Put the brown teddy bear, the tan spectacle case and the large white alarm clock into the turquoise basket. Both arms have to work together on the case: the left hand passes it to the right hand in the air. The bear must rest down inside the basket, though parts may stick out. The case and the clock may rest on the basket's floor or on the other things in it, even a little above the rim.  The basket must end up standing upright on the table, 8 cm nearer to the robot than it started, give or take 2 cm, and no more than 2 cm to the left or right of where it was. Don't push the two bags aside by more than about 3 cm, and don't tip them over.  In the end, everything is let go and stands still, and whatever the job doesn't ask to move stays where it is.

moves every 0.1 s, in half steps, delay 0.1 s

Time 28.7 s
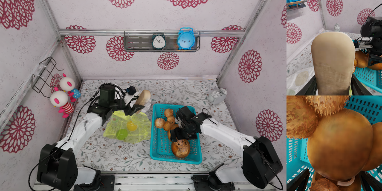C551 R552703335480598510597517519091 L500655364587534535535507407060

R506420494535500519500 L547486455505530484490
R509448491523500512500 L537488465503524486490
R507452492519496511500 L532488466503522488490
R504450494517490509500 L531488464503524488490
R502448496517488509500 L530488466503522488490
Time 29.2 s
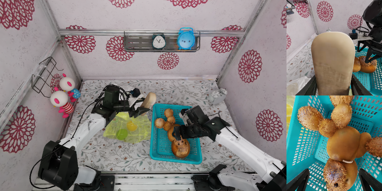C551 R551688335468591528594525525091 L507655360593528525524505403060

R496428504521478512500 L535490462503524488490
R487418507523468512500 L537490461503526488490
R490440505518472507500 L529490464503522488490
R488438499520466505500 L529490464503524488490
R488434497520462505500 L533488462503526488490
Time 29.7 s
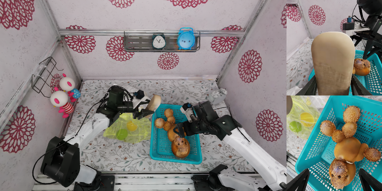C551 R549674336457584533586527543091 L514654356596524514514504401060

R486416501524458506500 L539490457503530488490
R482410503528454508500 L543490453503532488490
R478418500526452506500 L539484457503530486490
R480426497526452504500 L537480459505528486490
R480424497528452504500 L533476462505526486490
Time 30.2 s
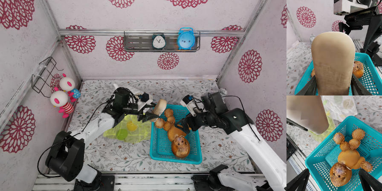C551 R546657338445576535572522565091 L521657351598521501501501400060

R480426497528454504500 L529476464505526486490
R486450495520466503500 L520474471505520488490
R486460495518470503500 L516474475507518490490
R490468495514472503500 L514472477507516490490
R490462499516474503500 L514472479507516490490
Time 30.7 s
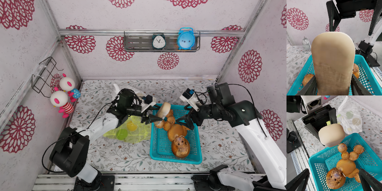C551 R543644338435569532554512583091 L525657347598518492492500400060

R490468499514480503500 L511474481507514490490
R492474495512482503500 L509476481507514492490
R494480498508486503500 L509476481507512492490
R494482500508488503500 L509476481507512492490
R494484502508488503500 L507478482507512492490
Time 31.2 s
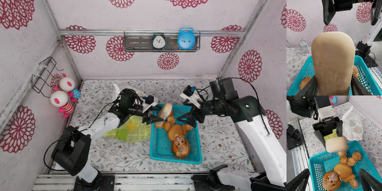C551 R542637338431566530544505590091 L527657346598517489489500401060

R496486500506490502500 L507478482505512492490
R496484502506490502500 L507478484505512492490
R496486502506492502500 L507478482505512492490
R498492502504494502500 L507478482507512492490
R498498500 L505476484507510492490
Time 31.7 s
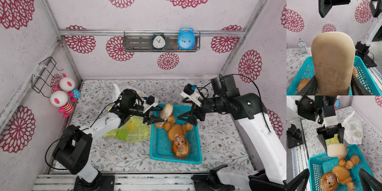C551 R541634338429564529539501592091 L527658346598516487487499401060

L503476486507510492490
L503476486507508492490
L503478486506508494490
L503480488506506494490
L501484492504506496490
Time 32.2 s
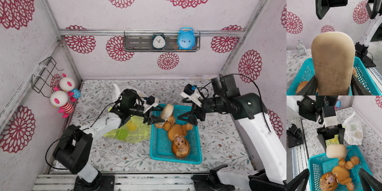C551 R541634338428564528538501593091 L528656344598514484484501401060

L498490494
L498494498
hold
hold
hold
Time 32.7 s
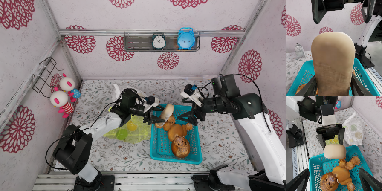C551 R541634338428563528538501593091 L528655344598513482482502402060

hold
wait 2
R485516509
R469528514
R461536519
R460532521
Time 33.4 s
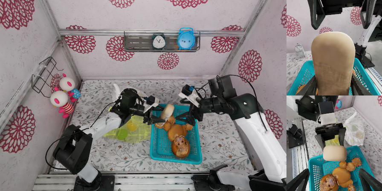C551 R538637339427563526536503593091 L528655344598513482482503402060

R468522526504506498500
R478512523504508498500
R482508521504508498500
R487510519504508498500
R487512517502506498500
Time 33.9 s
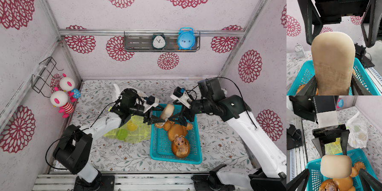C551 R532642341427563526536503593091 L528655344598513482482502402060

R487514515502506498500
R489510513502506498500
R489510511502506498500
R489508511502506498500
R491508511502506498500
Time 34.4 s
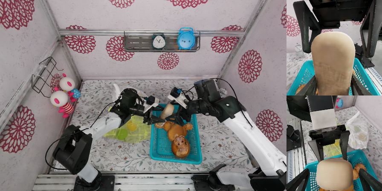C551 R530644343427563526536503593091 L528655344598513482482502402060

R493506510502506498500
R497502508502506498500
R500502506502506496500
R500502506502504496500
R500502504502504496460
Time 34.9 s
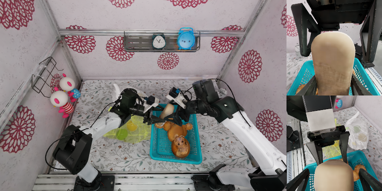C551 R529645343427563527537503593091 L528655344598513482482502402060

R500500504502504498460
R500500504502502498460
R502500504502502500460
R502500504500502500460
R502500502500502500460
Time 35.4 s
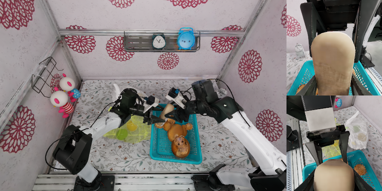C551 R529645344428563528538502593058 L528655344598513483482503402060

hold
L500500500500498500532
L500498500500498500532
L500498500500498500527
R498494498
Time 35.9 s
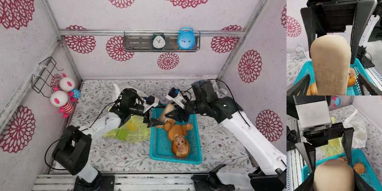C551 R529646344429564529540502592058 L528654343598513483482504402091

R496492498 L483502507498494500500
R496492498 L465500510500490500500
R500494500500500502490 L441494510502484498500
R506496504498504500490 L419496514502476498500
R506496504 L437504510500482500500
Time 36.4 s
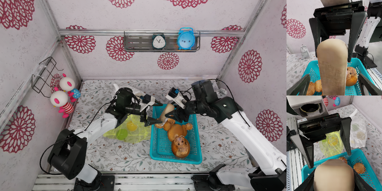C551 R529646344429564529540502592058 L521650345599511491490507401091

R513498511494514500490 L441508510500482500500
R525500520490522497490 L443512510498482502500
R538504529484534495490 L447522516494482502500
R548506535480542493490 L458520523494484502500
R551506538478546492490 L470528528492488503500
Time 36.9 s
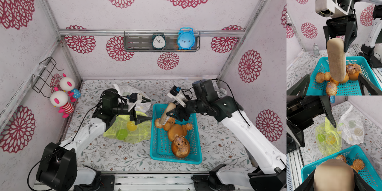C551 R532647347433567533549507587058 L510646348600509503502512401091

R555506538478548492490 L472532532490488503500
R557508538476550492490 L465534538490486503500
R559510538477552490490 L463534543490484503500
R559510538477552490490 L463536547488484503500
R562510536479552490490 L460536551488484503500
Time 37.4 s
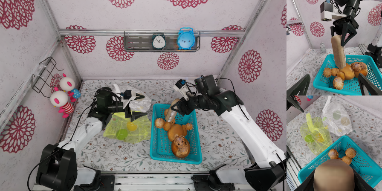C551 R542650356449575541574515565058 L503647355599509513512512401091

R564510537479552490490 L460534553488484503500
R564510535479554490490 L460528553490484503500
R564510535479554490490 L462522549492486503500
R566512533481554491490 L465520548492486501500
R566512533481554491490 L469524542492488501500
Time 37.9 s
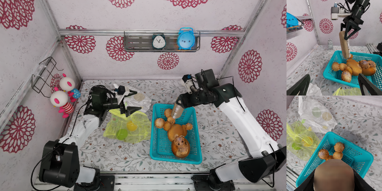C551 R552652364466583545591518537058 L494648364597510524523509403091

R568510533483554491490 L471526540490490501500
R566510535483554489490 L475522536492490501500
R568512533483556489490 L477518534494492502500
R568526535481554487490 L482520527494494502500
R568536535481554487490 L484522525492494501500
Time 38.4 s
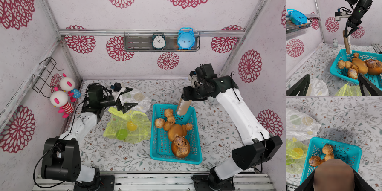C551 R561655373483588544598517506058 L490648370595510529529509405091

R556556530479546484490 L489524519492496501500
R544570525479536484490 L491522515492498501500
R533562518483526487490 L493522514494498502500
R523568516485518487490 L495522512492498501500
R517578515485512487490 L497524510492498501500
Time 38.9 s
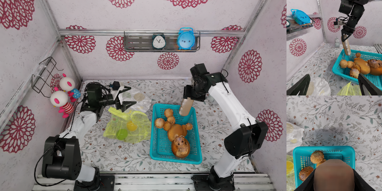C551 R567667379496593535598510484058 L489649371595510531530508405091

R513564509487508489490 L497524510492498501500
R508564503487504489490 L497524510492498501500
R506560496489504489490 L497520508494500502500
R505566488487502489490 L498514504
R499572484485502489490 L498506502
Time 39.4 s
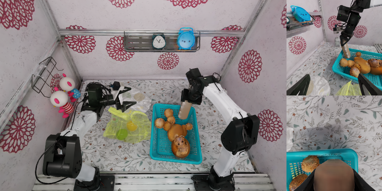C551 R567680380499596529598506481058 L488651373594512531530506405091

R497568482487502489490
R499558482489502489490
R503542484491502489490
R507532488493502491490
R509522491493502491490
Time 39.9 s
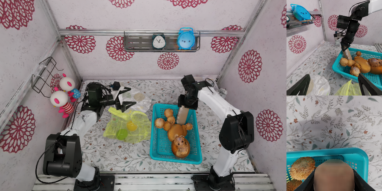C551 R565689378501597524598504481058 L488651373594512531530506405091

R511516489493502491490
R511514487493502491490
R511512487493500491490
R511512487493500491490
R511512485493500491490
R511510485493500491526
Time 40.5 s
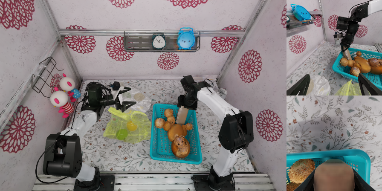C551 R565690378501597524598503480058 L488651373594512531531506405091

R509508487492500493526
R507490488496500496524
R503476488500500498500
R499444488506500500505
R497414488514500503500
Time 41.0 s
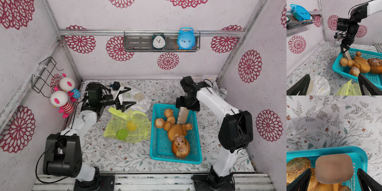C551 R566691376505598520598499480086 L488651373594512531530506405091

R494408494518500505500
R522406506520512505500
R547412517518524505500
R549430522516526503500
R566450529514534501500
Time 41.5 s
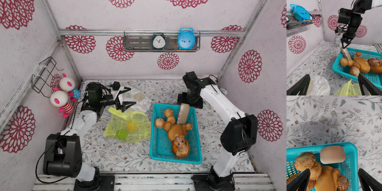C551 R570678377505596526596502474088 L488651373594512531530506405091

R570470533510536501500
R570480537508536501500
R577486546508538501500
R577494546506538498500
R573494543508536499500
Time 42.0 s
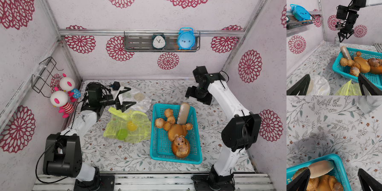C551 R584677384512595527588502453088 L488651373594512531530506405091

R577490546510536499500
R579490548512538499500
R581488550512538499500
R583490550512538499500
R583490548512538499500
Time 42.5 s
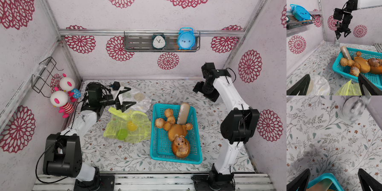C551 R597678392519594527577503436088 L488651373594512531530506405091

R583492546514536497500
R583492546514536497500
R585492546516536497500
R586490552518536497500
R564490535514526497500
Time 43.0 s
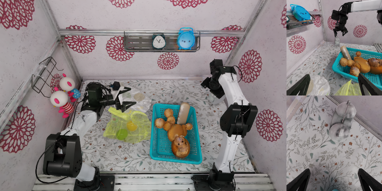C551 R612679401526592528561506421088 L488651373594512531530506405091

R564488537514526497500
R564488537516526495500
R569488543518528495500
R564494531514524497500
R558492526514522497500
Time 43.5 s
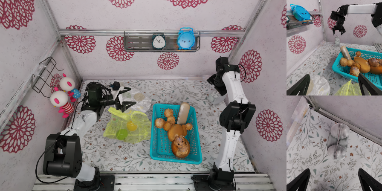C551 R625679409533590530547512412088 L488651373594512531530506405091

R547490521512518497500
R541488521512516497500
R535490519510512497500
R533492512508512497500
R531494510508510497500
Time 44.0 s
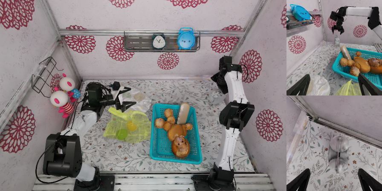C551 R631679412536588531540516410088 L488651373594512531530506405091

R525492510508508499500
R527490512508508499500
R529490516510510497500
R529492514508510497500
R524494508506508498500
